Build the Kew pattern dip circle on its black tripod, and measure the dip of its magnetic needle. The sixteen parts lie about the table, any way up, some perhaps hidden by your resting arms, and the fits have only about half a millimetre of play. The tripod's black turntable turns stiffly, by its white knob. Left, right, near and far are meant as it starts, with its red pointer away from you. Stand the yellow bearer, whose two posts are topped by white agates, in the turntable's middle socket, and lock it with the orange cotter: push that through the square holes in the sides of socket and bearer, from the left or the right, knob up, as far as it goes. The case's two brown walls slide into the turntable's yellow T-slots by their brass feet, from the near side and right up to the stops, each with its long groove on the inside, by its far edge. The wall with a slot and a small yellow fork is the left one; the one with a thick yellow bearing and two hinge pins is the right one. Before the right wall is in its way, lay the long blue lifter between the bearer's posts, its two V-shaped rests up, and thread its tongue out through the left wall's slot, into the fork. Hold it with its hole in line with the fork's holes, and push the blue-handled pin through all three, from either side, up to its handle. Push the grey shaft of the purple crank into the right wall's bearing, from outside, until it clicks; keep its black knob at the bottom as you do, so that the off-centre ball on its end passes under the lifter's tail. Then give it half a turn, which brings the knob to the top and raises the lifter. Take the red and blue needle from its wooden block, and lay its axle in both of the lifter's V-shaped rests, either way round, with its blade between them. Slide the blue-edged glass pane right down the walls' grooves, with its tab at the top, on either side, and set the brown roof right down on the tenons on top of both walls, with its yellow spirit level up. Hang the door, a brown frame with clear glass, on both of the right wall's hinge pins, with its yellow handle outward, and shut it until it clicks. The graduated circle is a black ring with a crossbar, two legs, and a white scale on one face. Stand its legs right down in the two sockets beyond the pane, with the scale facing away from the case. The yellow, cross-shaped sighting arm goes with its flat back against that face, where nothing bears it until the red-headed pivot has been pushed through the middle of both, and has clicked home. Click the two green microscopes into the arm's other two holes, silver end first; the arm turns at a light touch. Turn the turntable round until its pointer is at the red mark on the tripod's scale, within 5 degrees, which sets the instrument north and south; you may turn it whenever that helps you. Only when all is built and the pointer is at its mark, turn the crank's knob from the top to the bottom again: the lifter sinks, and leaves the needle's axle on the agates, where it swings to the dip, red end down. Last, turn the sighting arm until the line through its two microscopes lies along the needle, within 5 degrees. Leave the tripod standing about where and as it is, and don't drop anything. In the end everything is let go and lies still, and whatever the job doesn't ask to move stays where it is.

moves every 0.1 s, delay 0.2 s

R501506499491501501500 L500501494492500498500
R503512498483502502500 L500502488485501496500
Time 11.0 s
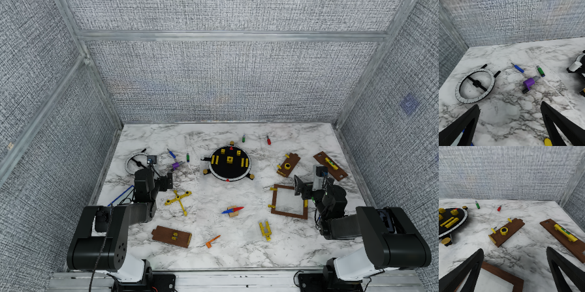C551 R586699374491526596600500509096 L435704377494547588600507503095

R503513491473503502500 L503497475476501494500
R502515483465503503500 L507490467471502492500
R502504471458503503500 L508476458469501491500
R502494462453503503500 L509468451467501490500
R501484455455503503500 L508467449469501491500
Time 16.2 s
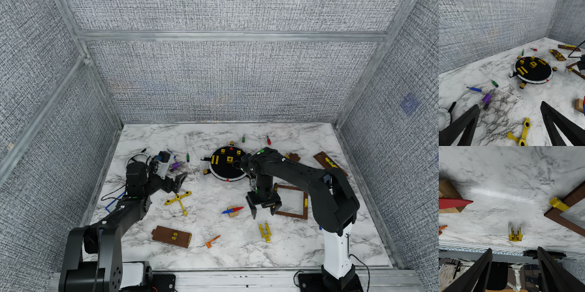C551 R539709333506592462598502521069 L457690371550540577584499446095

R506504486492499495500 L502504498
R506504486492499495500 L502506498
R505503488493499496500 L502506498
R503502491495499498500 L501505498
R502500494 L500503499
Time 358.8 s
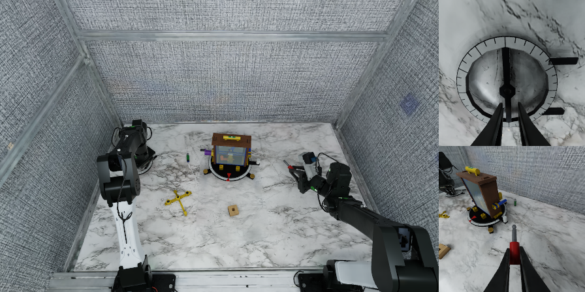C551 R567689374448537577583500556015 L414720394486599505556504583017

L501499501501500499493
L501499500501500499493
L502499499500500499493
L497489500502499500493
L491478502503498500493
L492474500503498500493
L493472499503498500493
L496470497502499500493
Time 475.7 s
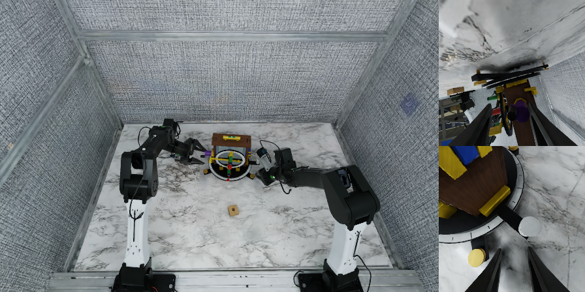C551 R543722389459575551581504559039 L483702397584554502513477596057

R500498501 L499514492496500500500
R500497501 L500509496
R500496501 L500502500
R500495501 L500502500
R500495501 L500502500
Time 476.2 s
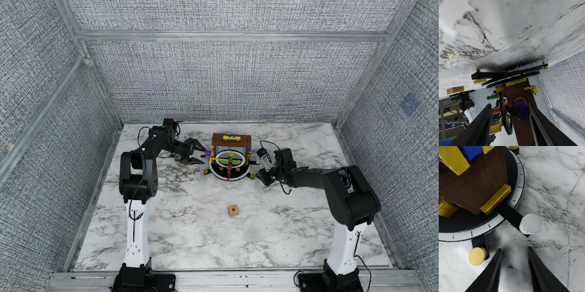C551 R543722389459575551581504559039 L483702396584554501513478597057

R511511479491501497500 L500502500
R522526457482501495500
R527518453482501495500
R530509453483501496500
R532499455485502498500
R533489460489502499500
R530477471497502502500
R525464484506502506500
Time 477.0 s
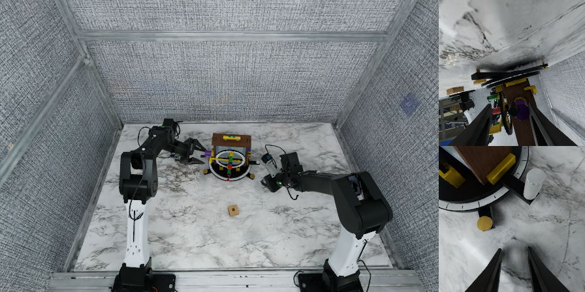C551 R549722378460580544580507559039 L483702396584554501513478597057

R521454495515502509500
R518444504521501511500
R514433514528501513500
R512425521532500514500
R511424523533501514500
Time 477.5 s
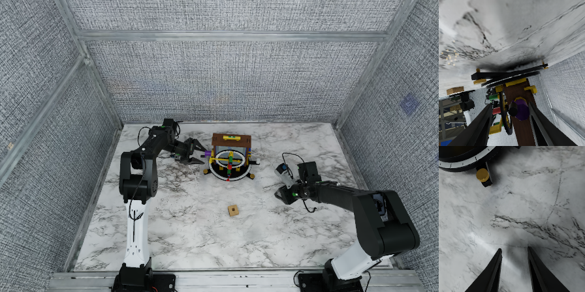C551 R561720363460582540583514553039 L483702396584554501513478597057

R511424524533501514500
R510427523532500513500
R509430522531500511500
R507434522530499509500
R505437521529499507500
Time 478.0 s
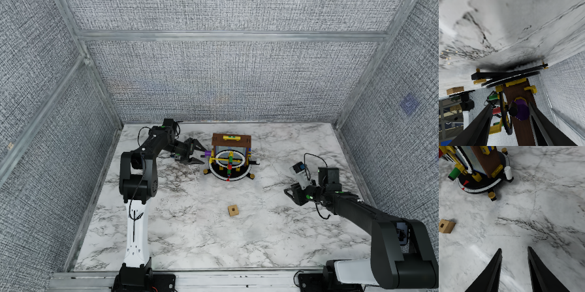C551 R567708362453569555584517551039 L483702396584554501513478597057

R505420529535498505500
R506402537542498503500
R505408536539498502500
R503419531534498501500
R502432525528498500500
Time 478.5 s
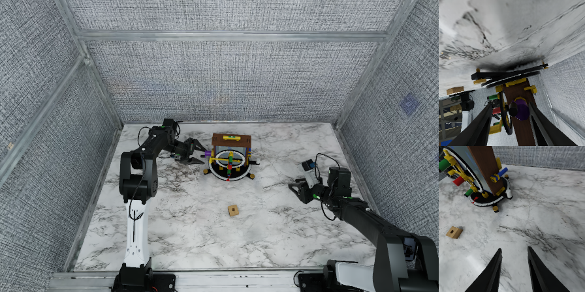C551 R569698364449556565584514553039 L483702396584554501513478597057

R502440521524499500500
R503441520524499500500
R503441520524499500500
R502447518522499500500
R501461514517499500500
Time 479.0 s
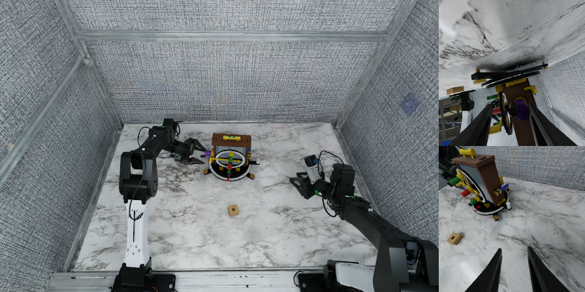C551 R570689368448548571583508555039 L483702396584554501513478597057

R501479509510500500500
R501491505505501500500
R501496503
R501498502
hold
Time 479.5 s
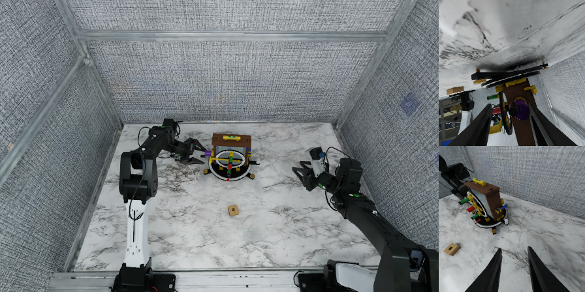C551 R570679371447537576582501557039 L483702396584554501513478597057

R501502500
R501502500
R501502500
R501502500
R500502500
R500502499
hold
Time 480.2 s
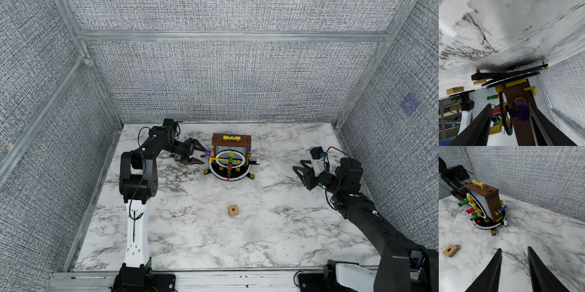C551 R570679372448536577583500556039 L483702397584554501513478597057

hold
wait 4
L500499504505500500500
L501497508510500499500
L501494511517499498500
R500502499 L501487514523499498500
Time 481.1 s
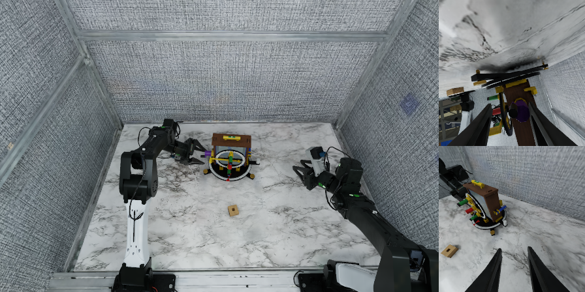C551 R570679372448536577583500556039 L483703397584554502513477597057

R500502499 L500477515528499498500
R500502499 L500471517532499497500
L500471518534499497500
L501471518535499497500
L501470517533499498500
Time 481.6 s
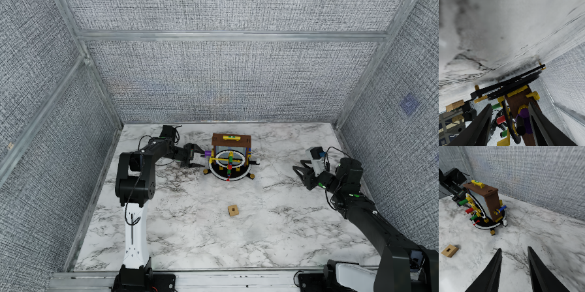C551 R570679372448537577583500556039 L483707396585551512511461591057

L501470516531499498500
L501469515528499498500
L501469514526499498500
L501468513523499499500
L501468513522500499500
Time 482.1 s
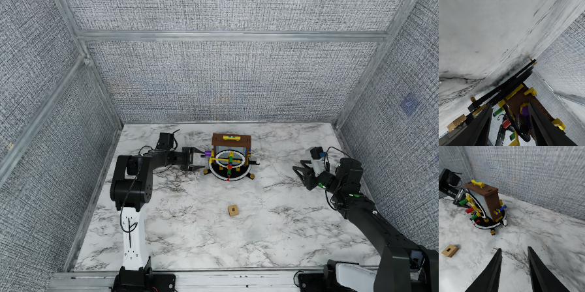C551 R570679372448537577583500556039 L482708396586545525508440579057

L503469511519500499500
L505470510516500499500
L505470509514500500500
L504470510513500500500
L505471509512500500500
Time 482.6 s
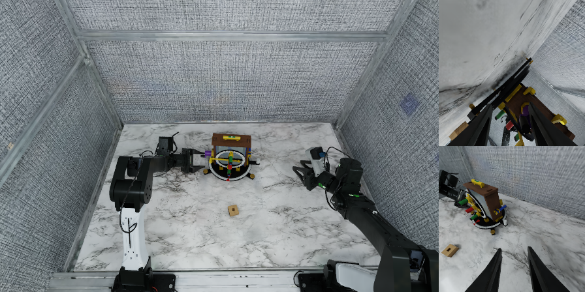C551 R570679372448537577583500556039 L482709397586541530507432573057

L505471509512500500500
L505471509512500500500
L505472509511501500500
L505472509511501500500
L505472509511501501500
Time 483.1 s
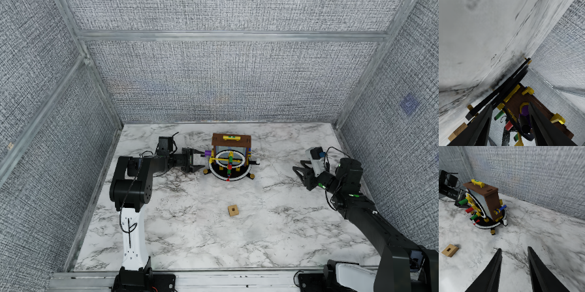C551 R570679372448537577583500556039 L482709397586540530507431572057

L505473508511501501500
L505474507510501500500
L506481505508502499500
L503491503504501499500
L497503503
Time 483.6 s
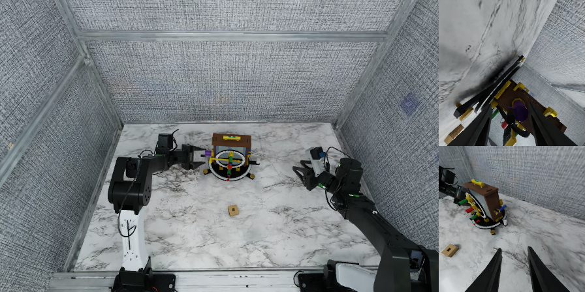C551 R570679372448537577583500556039 L484703399586538533507426567057

L494508502
L495508501
L495508501
L495508501
L497508500
L498508500
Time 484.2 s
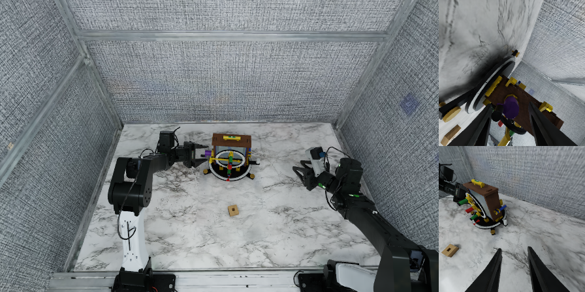C551 R570679372448537577583500556039 L485700399587536533508423564057

L500507499
L500507499
L500506499
L500504499
L500503499
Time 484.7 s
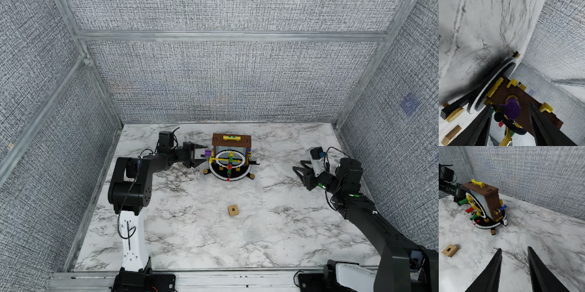C551 R570679372448537577583500556039 L484701399587537534507424564057

hold
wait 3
L498501500505500500487
L497500500510499500487
L497500501515499499485
L497499501518499499491
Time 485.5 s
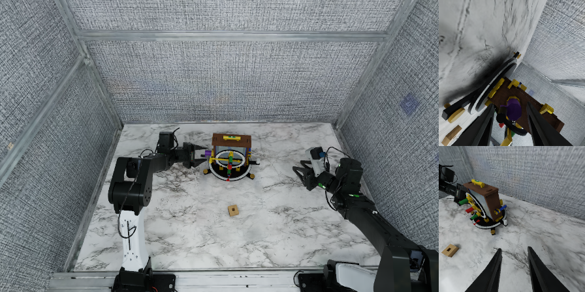C551 R570679372448537577583500556039 L484701399587536534507424564048

L498495504515499499486
L499497502510500500490
L499499501505500500494
L499500500504500500500
L499500500504500500500
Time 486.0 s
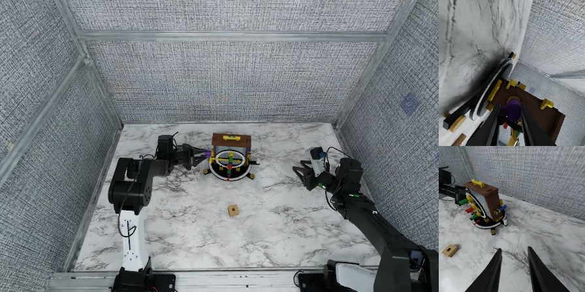C551 R570679372448537577583500556039 L484702399587531539506416554032

L499500500504500500500
L499495502510500500506
L499490505517500499500
L500490505522500498500
L500489505525500498500
